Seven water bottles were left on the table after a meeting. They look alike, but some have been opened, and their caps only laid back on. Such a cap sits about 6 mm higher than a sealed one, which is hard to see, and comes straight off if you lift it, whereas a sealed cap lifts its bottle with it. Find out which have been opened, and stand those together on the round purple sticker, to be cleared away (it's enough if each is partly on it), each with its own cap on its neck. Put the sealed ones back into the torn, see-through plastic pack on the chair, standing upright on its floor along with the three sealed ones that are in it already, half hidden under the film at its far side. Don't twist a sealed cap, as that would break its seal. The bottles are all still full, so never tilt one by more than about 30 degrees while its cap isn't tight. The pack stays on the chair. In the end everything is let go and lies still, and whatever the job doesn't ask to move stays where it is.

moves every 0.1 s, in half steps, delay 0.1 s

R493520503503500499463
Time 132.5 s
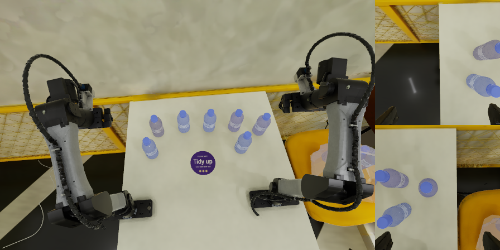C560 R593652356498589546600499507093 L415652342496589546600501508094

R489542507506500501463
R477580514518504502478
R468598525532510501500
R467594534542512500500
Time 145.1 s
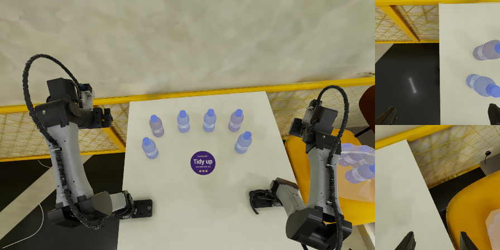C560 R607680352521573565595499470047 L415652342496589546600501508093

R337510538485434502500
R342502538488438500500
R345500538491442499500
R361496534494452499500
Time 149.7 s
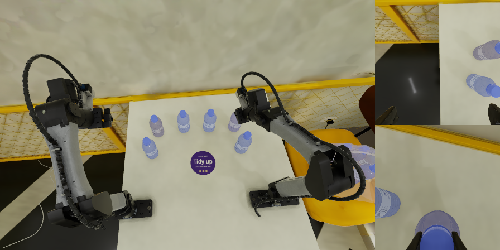C560 R553693376479578560594499534030 L415652342496589546600501508093

R537430478500508500490
R568406462502516501490
R610392444505530503490
R633378437512538503490
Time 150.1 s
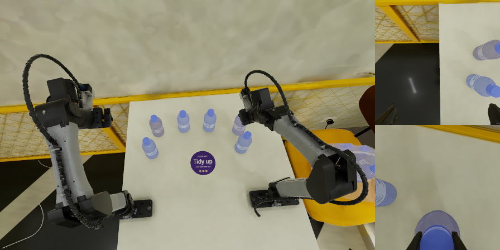C560 R560691370484582555596499529030 L415652342496589546600501508093

R642382431517546503490
R643396426515548502490
R644412420511554502490
R643420417509560501490
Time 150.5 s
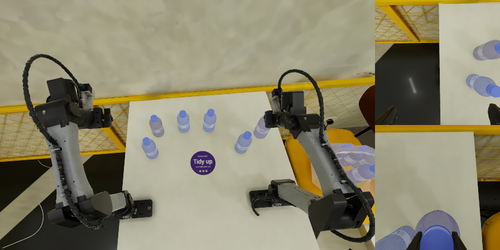C560 R584679359499580559600499503030 L415652342496589546600501508093

R639422410510564499490
R633422404511568497490
R627424398512570496490
R621428396512572496490
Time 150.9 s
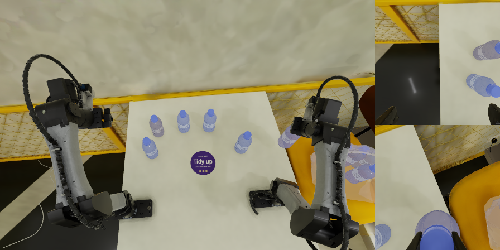C560 R608673344521581554594499465030 L415652342496589546600501508093

R620434398511572493490
R618438401510572492490
R623444405511572490490
R633448408510570487490
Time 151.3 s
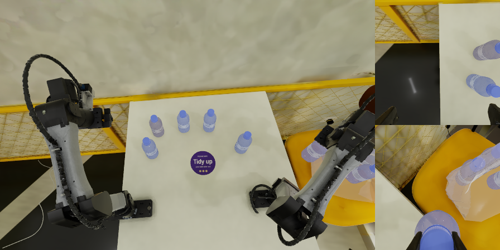C560 R628669326542582539569499427030 L415652342496589546600501508093

R641464418508564486490
R648474432509554482490
R644502465509536478490
R640524491511522474490
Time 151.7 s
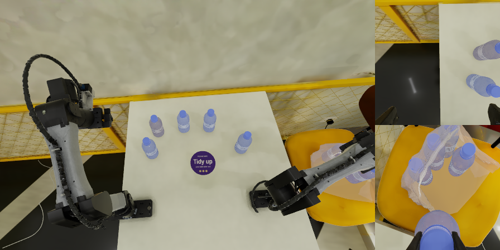C560 R648673310549585519537499407030 L415652342496589546600501508093

R614552521510506473490
R594570538510498476490
R575556542511494474490
R569534541511494471490
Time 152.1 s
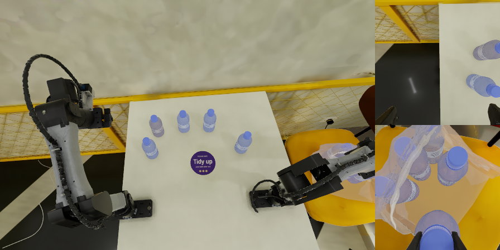C560 R660691310549586515531498405030 L415652342496589546600501508093

R561506538512494470490
R555494532512496470490
R546486524512498472490
R539488520510498476490
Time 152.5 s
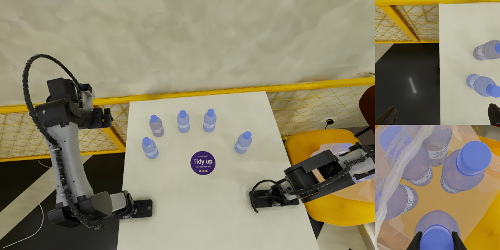C560 R664700313552584517533498406030 L415652342496589546600501508093

R527496517508498484490
R522500514506498487490
R516498512505498492490
R513498510504498493490
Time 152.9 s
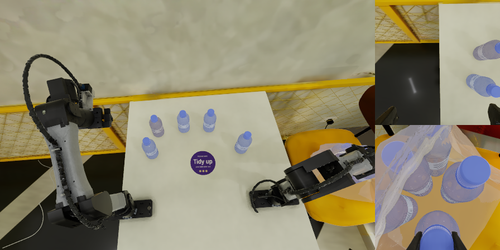C560 R667700314558580519533498406030 L415652342496589546600501508093

R510498511
R508498510
R506498509
R506498509
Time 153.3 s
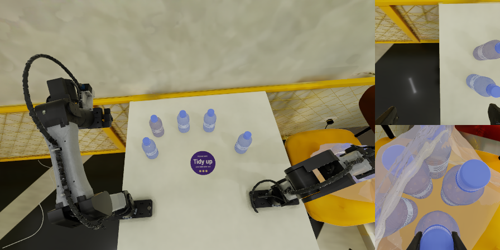C560 R667700314559579519533498406030 L415652342496589546600501508093

R505498508
R503498507
R501498506
R500498504
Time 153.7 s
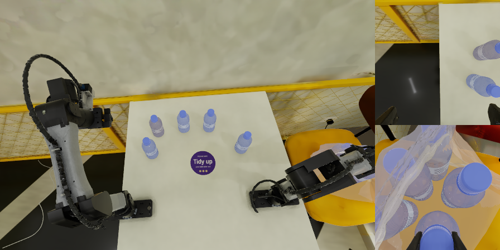C560 R668700314560578519533498406030 L415652342496589546600501508093

hold
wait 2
R499498502500498500518
R499496502500498500518
R485480498500498500517
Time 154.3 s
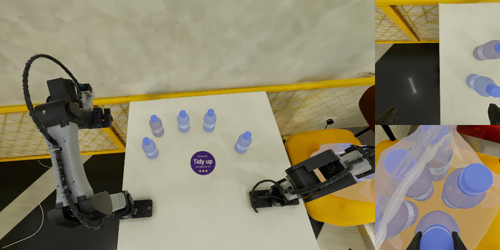C560 R668700315560578520534499406038 L415652342496589546600501508093

R469466490
R426448506497488501500
R389434523497478501500
R355442544495462504500
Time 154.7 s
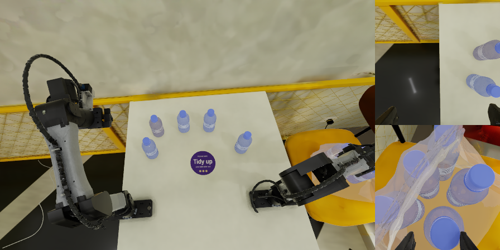C560 R663695317561576525538500408047 L415652342496589546600501508093

R336462551493452507500
R326486552490442513500
R325498551487438513500
R328506546484434511500
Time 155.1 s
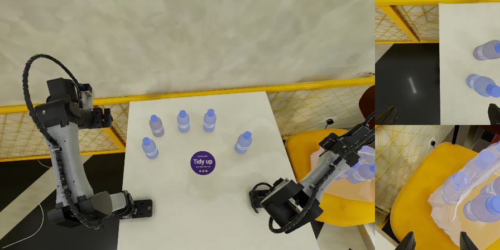C560 R639684331553572545565500424047 L415652342496589546600501508093

R333510542483430508500
R343506537485430505500
R353502536487432502500
R355496537491432499500
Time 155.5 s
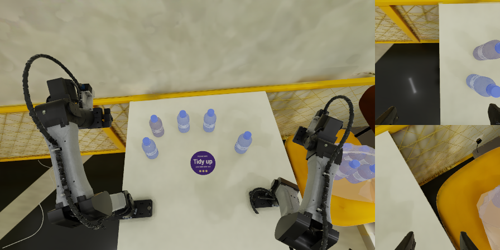C560 R611684342526576560592500460047 L415652342496589546600501508093

R354488541495430497500
R353478540498434496500
R350476544499434497500
R347472541502438497500
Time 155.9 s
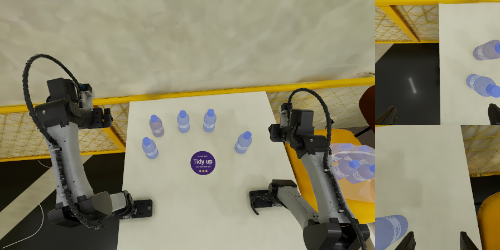C560 R583685349497578562600500504047 L415652342496589546600501508093

R348470540507442497500
R344470535508446498500
R343468532510450499500
R361468531510460499500
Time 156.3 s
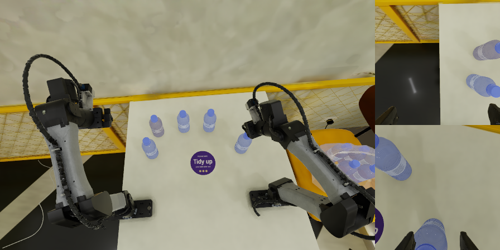C560 R556685354475580555591501541047 L415652342496589546600501508093

R379470528509468501500
R417472524509480501500
R442472521509488501500
R474474515507496500500
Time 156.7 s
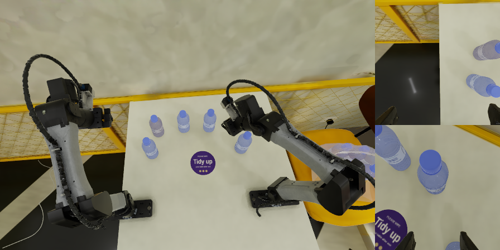C560 R535684357464579549581501558047 L415652342496589546600501508093

R490478513507500500500
R503480511506504499500
R505482510506504499500
R506484509
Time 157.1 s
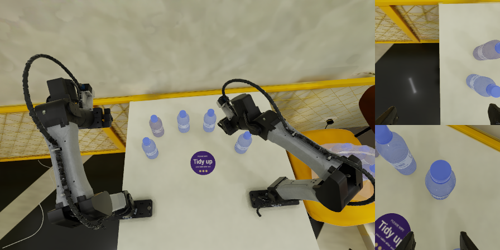C560 R532683357462578549580501560047 L415652342496589546600501508093

R506484509
R507486507
R507490504
R506496501
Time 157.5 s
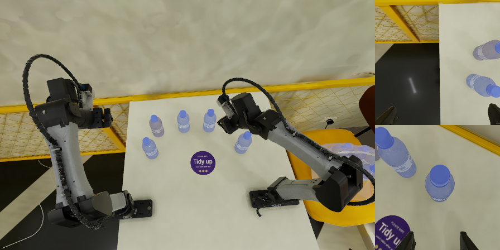C560 R532681358462577551580500560047 L415652342496589546600501508093

R507500500
R506502499
R504502498
R502502497
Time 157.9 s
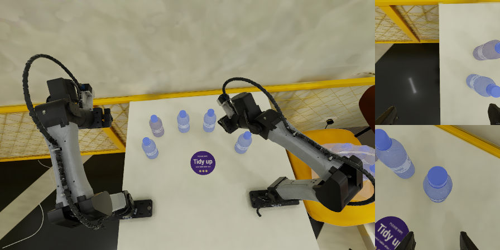C560 R533681359463577552581499559047 L415652342496589546600501508093

hold
hold
hold
hold
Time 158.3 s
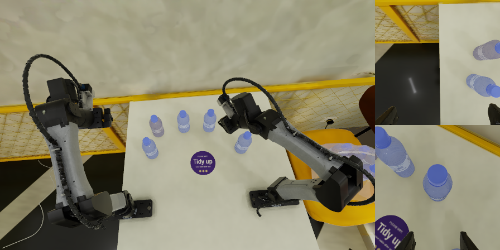C560 R533681358463578551581499559047 L415652342496589546600501508093

R493512507500500500534
R487524518500500500534
R472552537500500500519
R462576554
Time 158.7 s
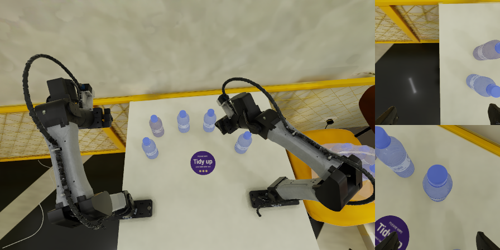C560 R532682359464578551581499559080 L415652342496589546600501508093

R454594563
R453598565
R455586561
R459574559506500506500
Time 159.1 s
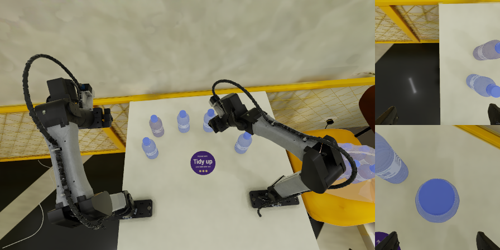C560 R526696368465580549581499559080 L415652342496589546600501508093

R469554546506500506500
R473540535506500506500
R482522522507498504500
R487512513505498503500
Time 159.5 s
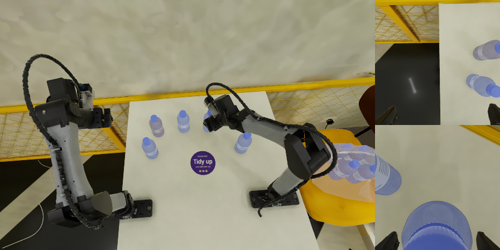C560 R522705374465579550581499559080 L415652342496589546600501508093

R493508507
R495512504
R496512502
R496512502
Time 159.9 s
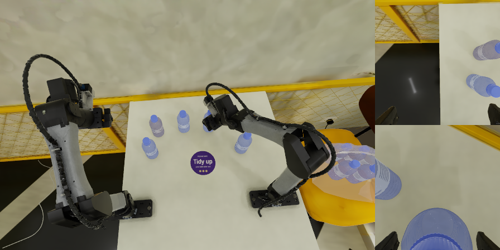C560 R521704375464578551581499559080 L415652342496589546600501508093

R497514501
R500512500
R501510498
R502508497
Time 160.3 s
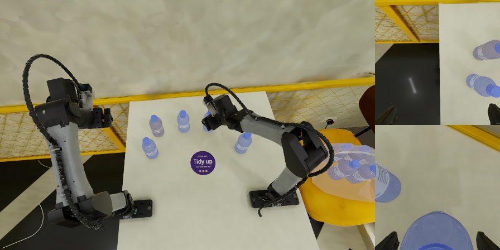C560 R520705376463578551581499559080 L415652342496589546600501508093

R501508494
R503506495
R502504497
hold
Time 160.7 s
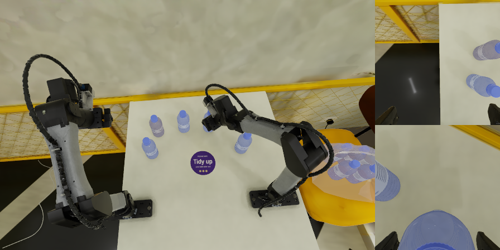C560 R521706375464578551581499559080 L415652342496589546600501508093

hold
R500500500500500500494
R500500500500500500494
R500498500500500500488
R500498500500500500488
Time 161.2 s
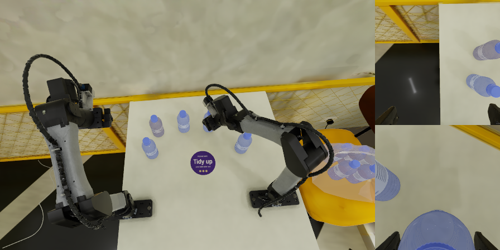C560 R521706375464578551580499559074 L415652342496589546600501508093

R500498500500500500488
R500498500500500500488
R501476498500500500488
R499452497500500500488
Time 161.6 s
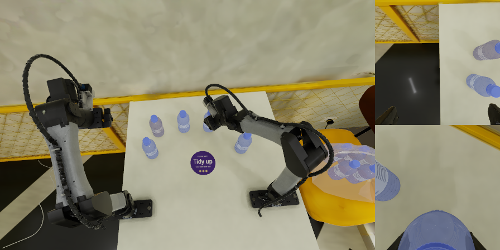C560 R521706375464578551580499559058 L415652342496589546600501508093

R493426474500494500488
R486400451501490503494
R467390409504478505494
R450384379510468511494
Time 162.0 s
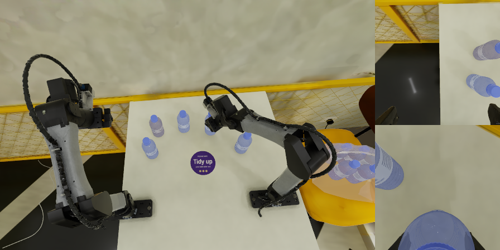C560 R521704369466583545579499562057 L415652342496589546600501508093

R442412370513464513504
R449454370510464514500
R467500397506472509500
R474520428506480509500
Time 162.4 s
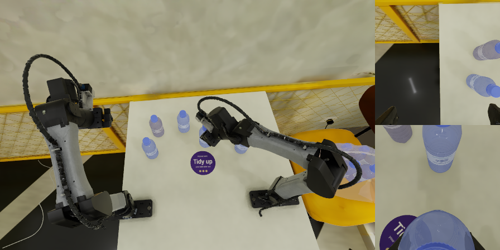C560 R514697347456582538564499577057 L415652342496589546600501508093

R474510470510488514500
R468492499515494521500
R467482515516498524500
R474490515512500519500
